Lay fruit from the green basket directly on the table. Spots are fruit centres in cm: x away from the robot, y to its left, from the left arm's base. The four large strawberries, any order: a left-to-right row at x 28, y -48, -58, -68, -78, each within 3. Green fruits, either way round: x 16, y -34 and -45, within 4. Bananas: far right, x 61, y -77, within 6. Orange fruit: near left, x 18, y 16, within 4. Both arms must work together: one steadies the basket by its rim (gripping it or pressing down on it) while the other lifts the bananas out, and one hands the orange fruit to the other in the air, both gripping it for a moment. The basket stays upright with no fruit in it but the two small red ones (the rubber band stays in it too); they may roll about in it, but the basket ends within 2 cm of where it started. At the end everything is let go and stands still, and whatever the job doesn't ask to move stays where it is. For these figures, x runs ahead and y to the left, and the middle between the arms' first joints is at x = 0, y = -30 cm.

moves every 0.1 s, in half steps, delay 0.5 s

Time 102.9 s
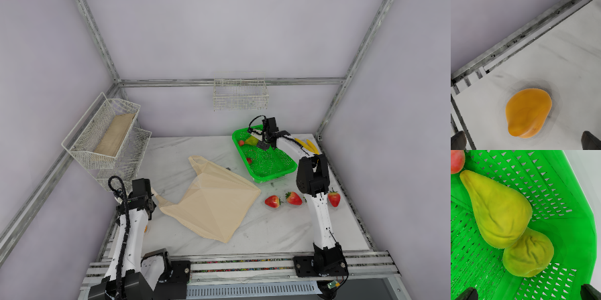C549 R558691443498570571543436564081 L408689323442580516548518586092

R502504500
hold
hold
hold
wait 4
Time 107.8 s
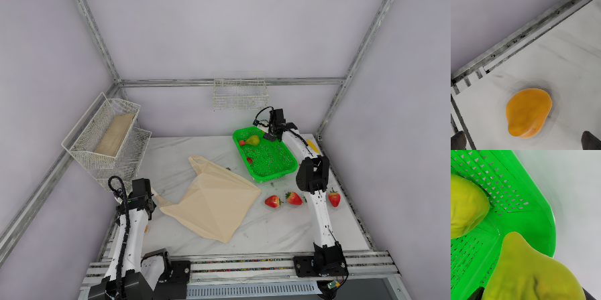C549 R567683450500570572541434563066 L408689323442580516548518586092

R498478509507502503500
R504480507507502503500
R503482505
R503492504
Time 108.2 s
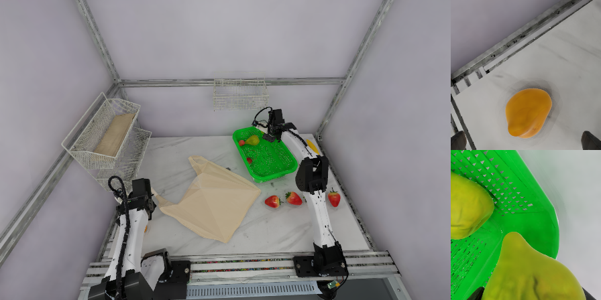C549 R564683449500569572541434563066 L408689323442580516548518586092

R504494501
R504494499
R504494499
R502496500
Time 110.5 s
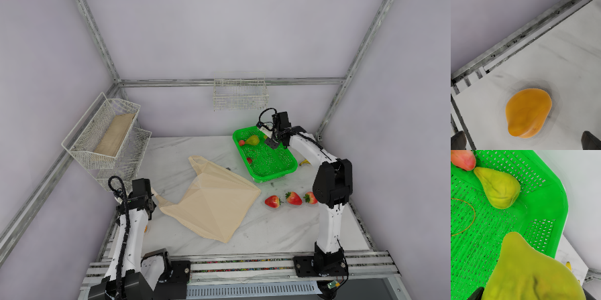C549 R565672424499573568560446559066 L408689323442580516548518586092

R486532395473512520500
R486534393473512520500
R488532392472512520500
R488532392471512518500
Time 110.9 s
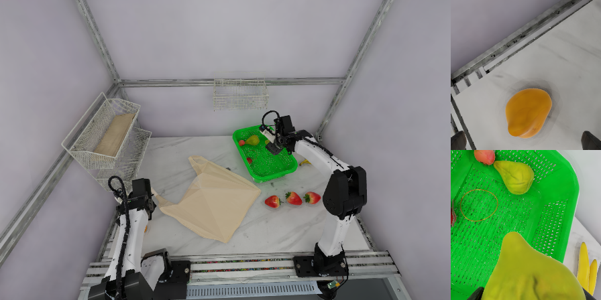C549 R564669408497577564570456557066 L408689323442580516548518586092

R488534392471512518500
R487536390471512518500
R489538390469512519500
R491538389469514517500
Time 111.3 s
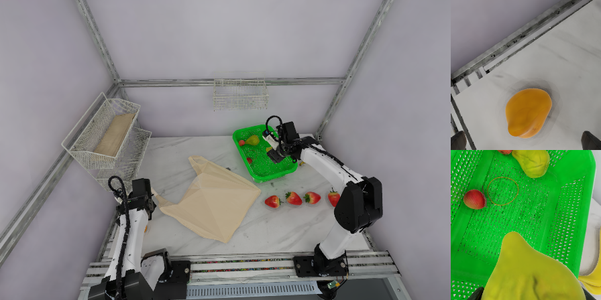C549 R564669396493580560577466554066 L408689323442580516548518586092

R492542391469514517500
R491550389469514517500
R492562393467512517500
R493570397467512517500
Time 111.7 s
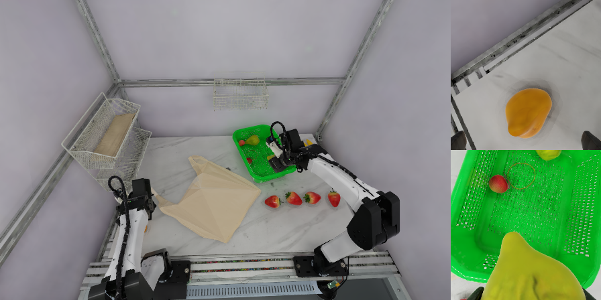C549 R563669379488583555584479550066 L408689323442580516548518586092

R492576404467514517500
R491580406469514517500
R490580410471512516500
R489576417473512518500
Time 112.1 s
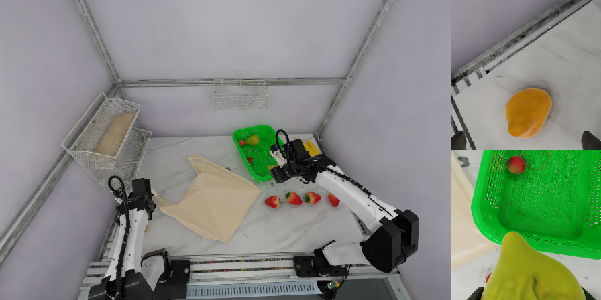C549 R562671364483585550589491545066 L408689323442580516548518586092

R488574421475512517500
R486572421475514519500
R485572419475514519500
R487572419475514517500
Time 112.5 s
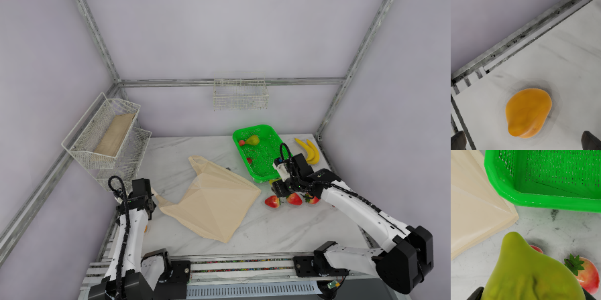C549 R562680350479588542592504539066 L408689323442580516548518586092

R489572427477512515500
R491570437476510513500
R492560451480510510500
R492556463483506508500
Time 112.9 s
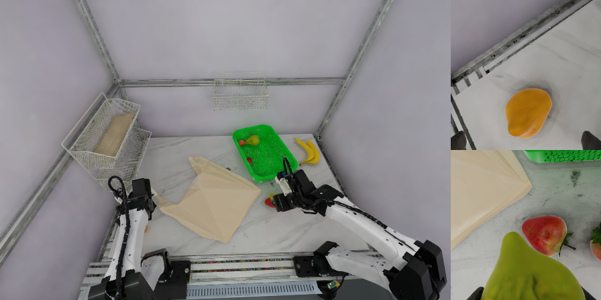C549 R562689338473589538594515532066 L408689323442580516548518586092

R492552471487504505500
R495550477486502501500
R496546478488500500500
R496540482489498498500
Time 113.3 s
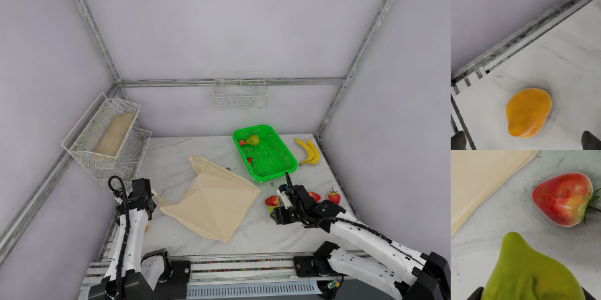C549 R561697329468588534594525524066 L408689323442580516548518586092

R498534482489496498500
R498532482489496496500
R500536482489496496500
R502542479489496494500
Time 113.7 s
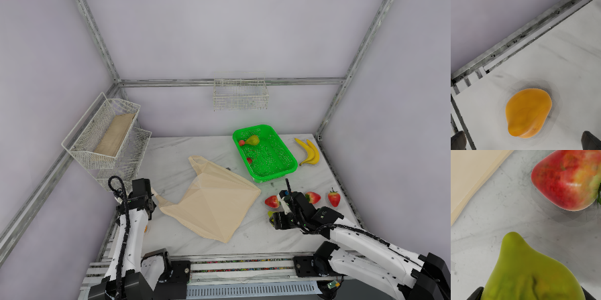C549 R561702326466588533594528521066 L408689323442580516548518586092

R502544479487496495500
R502536481489496494523
R503528483489496494523
R503524483489496494514
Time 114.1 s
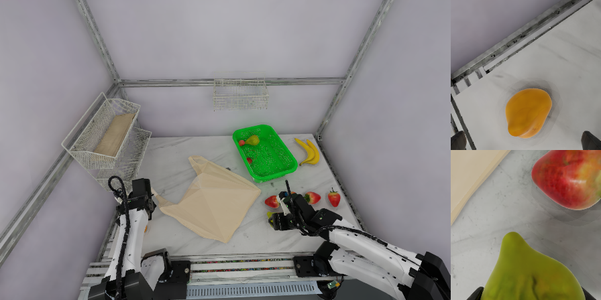C549 R560704326464587534593530521066 L408689323442580516548518586092

R505526483489494494500
R504526481489494494500
R504526481488494492500
R505522483491496494500
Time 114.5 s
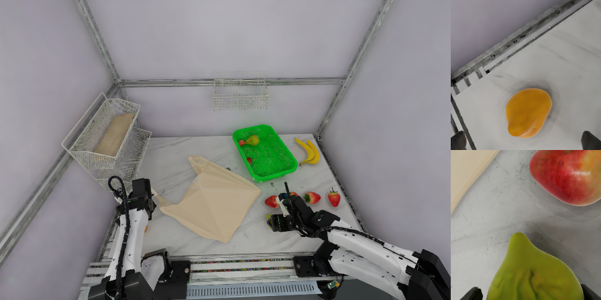C549 R560706326464587534593530520087 L408689323442580516548518586092

R503516487493496495500
R504510491495498497500
R503502495
hold
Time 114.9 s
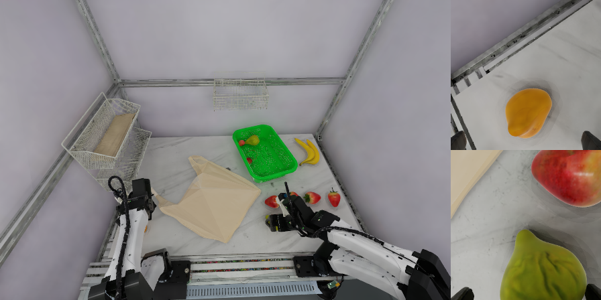C549 R559707326464587533593531520088 L408689323442580516548518586092

hold
hold
R508482498
R514462497
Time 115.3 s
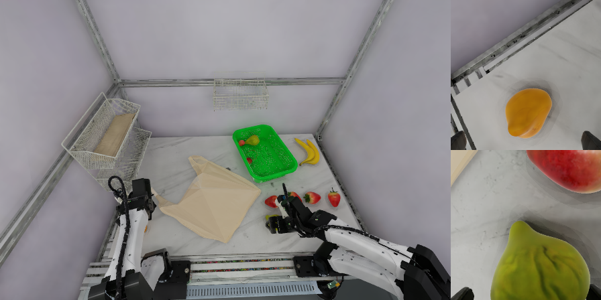C549 R560709324466589529593530520088 L408689323442580516548518586092

R518426517503504504500
R518396537508510507500
R513390571510516508500
R506400589512520510500
R499410604512524510500
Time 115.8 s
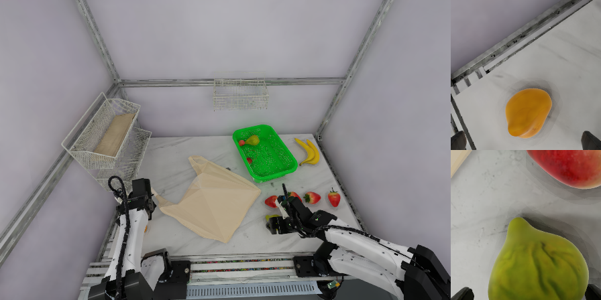C549 R561709323466590528594529521088 L408689323442580516548518586092

R495414611513524512500
R489412615515524515496
R489410615520524516500
R488420611522524518500
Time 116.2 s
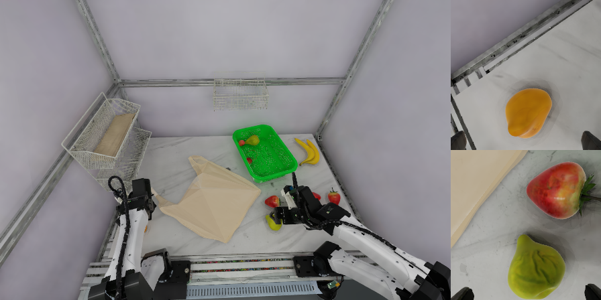C549 R563691333464586537593533514088 L408689323442580516548518586092

R489432606520524516500
R491450606520524516500
R492456610522524516500
R493460616522526516500
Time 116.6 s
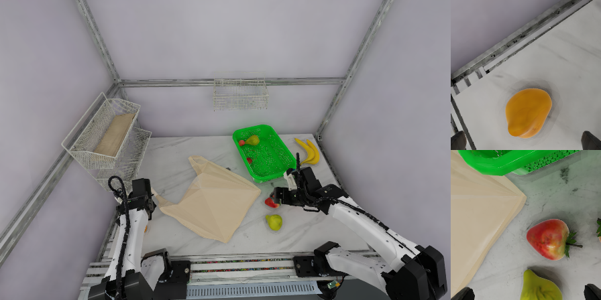C549 R563682348467584543594535504085 L408689323442580516548518586092

R494460620524526516500
R495458624526528515500
R497458623528528515500
R499458625528528515495
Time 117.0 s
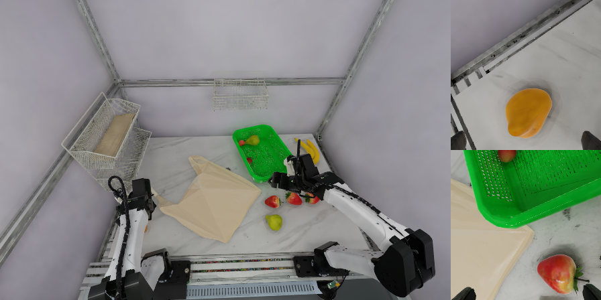C549 R561678359467581549592539499085 L408689323442580516548518586092

R500456627528528517495
R502456628528528517500
R502456626528528515500
R502458626528528515500
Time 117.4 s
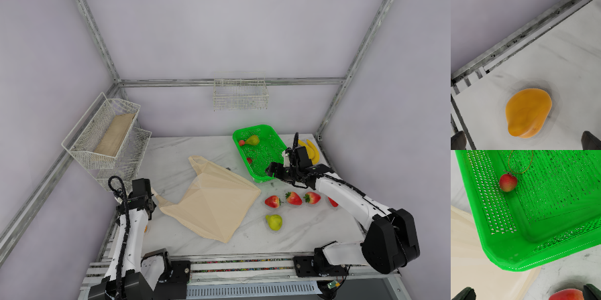C549 R559679374468577555590544491085 L408689323442580516548518586092

R503460624528528515500
R505470622528530515500
R507478621528530515500
R508488617528530515500
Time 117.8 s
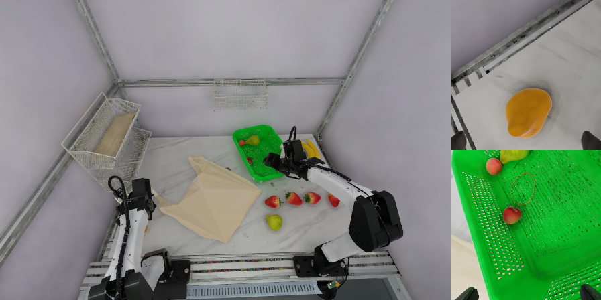C549 R558679389470572562586548485080 L408689323442580516548518586092

R508492617528530515500
R509492614530530516495
R510490616530530516495
R510490616532530516500
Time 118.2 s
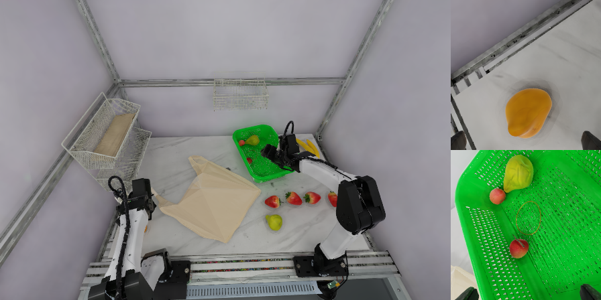C549 R557681404474568569583553480080 L408689323442580516548518586092

R512490616532530516500
R512478589527524513500
R513476581527524513500
R514472579527524513500
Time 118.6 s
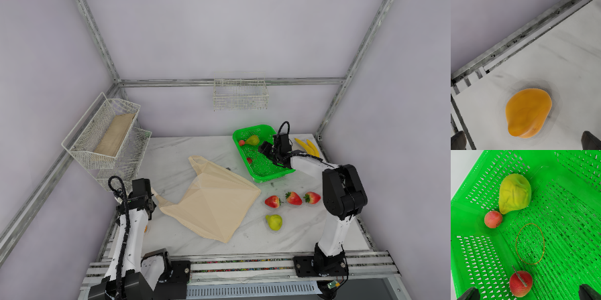C549 R555689416478564574578557474076 L408689323442580516548518586092

R513474583527522513500
R513476565520518510500
R516476556518518508500
R517472554520518508500
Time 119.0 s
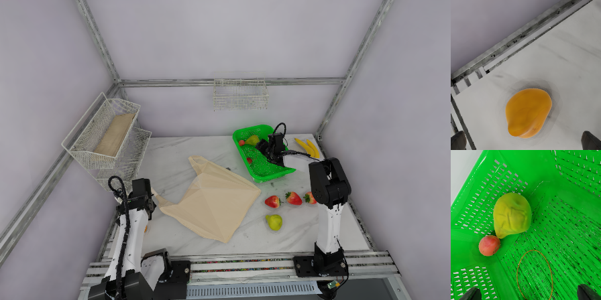C549 R555695426482559578574560471076 L408689323442580516548518586092

R515472554520518508500
R516478550518516508500
R516478546518514507500
R516474546518514507500
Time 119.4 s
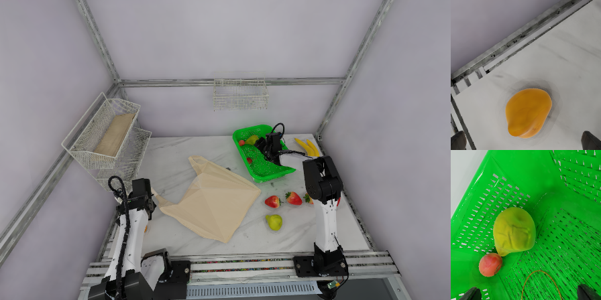C549 R554697433485556582571564470076 L408689323442580516548518586092

R516472546518514508500
R516472546518514508500
R516472539518514507500
R518470535515514505500
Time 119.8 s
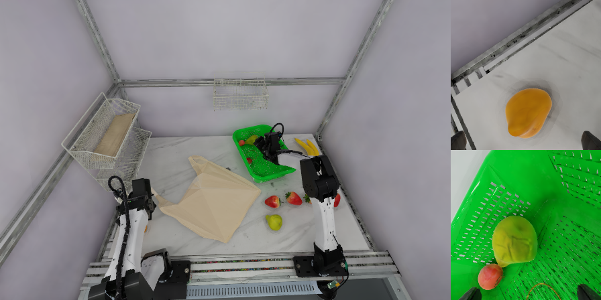C549 R554699437487554583569565469076 L408689323442580516548518586092

R517468531515512505500
R516464529515510505500
R516468527515510505500
R516470527515510505500
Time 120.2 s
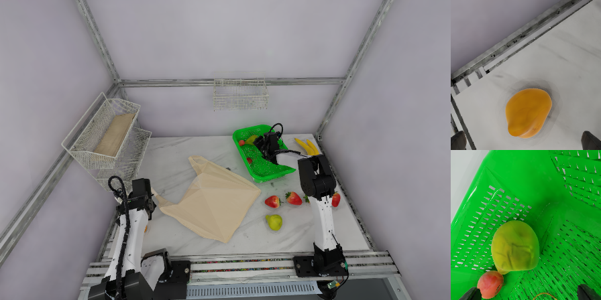C549 R554700439488553584568566468076 L408689323442580516548518586092

R513472524513510505500
R510480516509506504500
R506490507
hold
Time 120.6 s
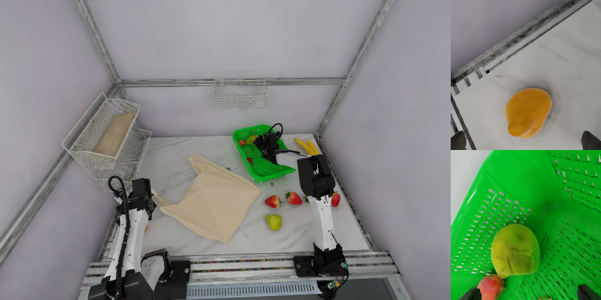C549 R554699440489552585567567468076 L408689323442580516548518586092

hold
R498504498
R500504498
R498504498
